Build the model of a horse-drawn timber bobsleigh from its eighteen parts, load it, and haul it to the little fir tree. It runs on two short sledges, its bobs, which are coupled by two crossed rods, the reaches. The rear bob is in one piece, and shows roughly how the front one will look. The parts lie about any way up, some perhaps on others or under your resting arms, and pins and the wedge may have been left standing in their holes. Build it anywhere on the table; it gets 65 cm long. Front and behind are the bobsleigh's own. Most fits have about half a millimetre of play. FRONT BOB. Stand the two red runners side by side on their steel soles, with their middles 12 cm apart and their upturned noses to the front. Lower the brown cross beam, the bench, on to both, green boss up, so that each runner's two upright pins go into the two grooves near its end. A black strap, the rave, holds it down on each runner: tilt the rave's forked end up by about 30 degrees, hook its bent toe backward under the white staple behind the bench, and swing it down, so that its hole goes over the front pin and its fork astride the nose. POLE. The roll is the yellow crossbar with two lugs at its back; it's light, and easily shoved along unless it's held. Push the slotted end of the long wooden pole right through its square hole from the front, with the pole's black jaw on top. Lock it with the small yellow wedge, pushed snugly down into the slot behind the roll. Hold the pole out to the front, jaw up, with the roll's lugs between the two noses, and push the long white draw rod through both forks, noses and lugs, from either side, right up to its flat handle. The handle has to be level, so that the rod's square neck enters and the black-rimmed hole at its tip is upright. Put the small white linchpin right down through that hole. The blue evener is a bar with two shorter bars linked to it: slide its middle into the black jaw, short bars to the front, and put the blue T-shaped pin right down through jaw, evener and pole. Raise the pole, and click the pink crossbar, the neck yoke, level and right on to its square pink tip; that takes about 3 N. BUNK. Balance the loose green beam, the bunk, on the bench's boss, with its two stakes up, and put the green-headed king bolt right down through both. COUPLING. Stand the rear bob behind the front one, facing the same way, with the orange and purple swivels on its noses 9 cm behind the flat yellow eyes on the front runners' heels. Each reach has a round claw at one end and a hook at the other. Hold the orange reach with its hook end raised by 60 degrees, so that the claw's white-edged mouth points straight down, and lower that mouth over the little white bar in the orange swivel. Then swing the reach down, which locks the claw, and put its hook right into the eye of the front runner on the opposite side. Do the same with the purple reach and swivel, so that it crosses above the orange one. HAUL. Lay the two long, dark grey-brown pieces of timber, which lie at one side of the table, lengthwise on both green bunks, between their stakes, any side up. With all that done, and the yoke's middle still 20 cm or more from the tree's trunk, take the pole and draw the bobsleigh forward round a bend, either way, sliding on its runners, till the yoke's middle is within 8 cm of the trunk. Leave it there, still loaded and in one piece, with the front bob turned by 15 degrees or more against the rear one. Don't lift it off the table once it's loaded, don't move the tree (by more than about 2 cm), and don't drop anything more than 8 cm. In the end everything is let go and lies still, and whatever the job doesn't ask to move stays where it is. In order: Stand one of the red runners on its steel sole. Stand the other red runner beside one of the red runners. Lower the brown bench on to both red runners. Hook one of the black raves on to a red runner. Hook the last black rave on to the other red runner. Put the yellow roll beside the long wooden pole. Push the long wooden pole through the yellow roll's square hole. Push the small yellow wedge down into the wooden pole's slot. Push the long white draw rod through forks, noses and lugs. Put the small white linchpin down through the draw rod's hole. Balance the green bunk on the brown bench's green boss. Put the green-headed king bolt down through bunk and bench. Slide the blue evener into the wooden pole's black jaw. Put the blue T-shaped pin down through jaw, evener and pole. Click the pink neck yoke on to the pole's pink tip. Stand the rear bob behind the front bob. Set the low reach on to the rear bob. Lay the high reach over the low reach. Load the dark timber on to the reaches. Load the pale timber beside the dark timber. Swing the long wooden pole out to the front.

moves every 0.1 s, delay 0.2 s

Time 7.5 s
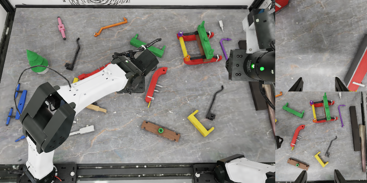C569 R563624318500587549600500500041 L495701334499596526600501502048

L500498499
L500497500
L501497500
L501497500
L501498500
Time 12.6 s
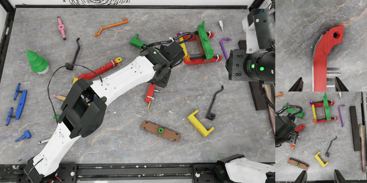C569 R563624318500587549600500500041 L519704344506596527595503469048

L500522503
L499517502499500502493
L499515502499500502493
L499515502
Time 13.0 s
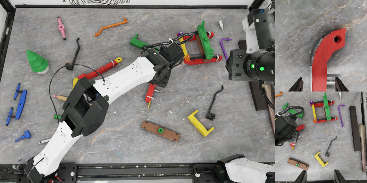C569 R563624318500587549600500500041 L520707345506596527595503469046

L499515501
L499513501
L500507502
L501500502501500500494
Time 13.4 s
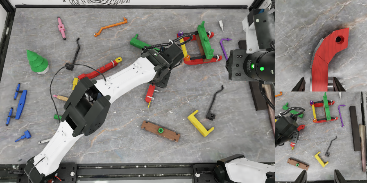C569 R563624318500587549600500500041 L519710345505596526595504469041

L501498502501500499494
L501497502
L501498501
L500498500
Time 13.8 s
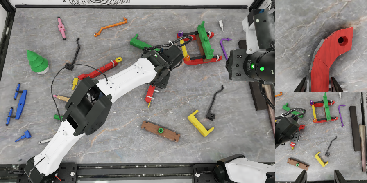C569 R563624318500587549600500500041 L519711346504597526595504469036

L500498500
L500498500500500500482
L500498500500500500482
L500498500500500500490
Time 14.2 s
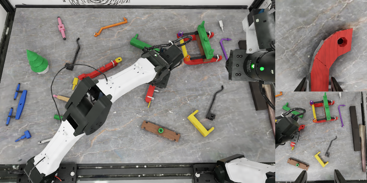C569 R563624318500587549600500500041 L520711346505596526595504469032

L500498500500500500492
L500498500500500500492
L500498500500500500492
hold
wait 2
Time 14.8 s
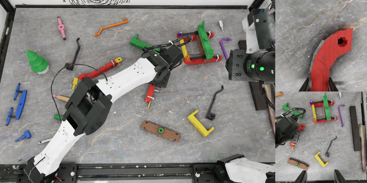C569 R563624318500587549600500500041 L520711346505596526595504469026

hold
hold
R491508504496494503500 L500488501500498499490
R483516509492488506500 L502477502501497498490
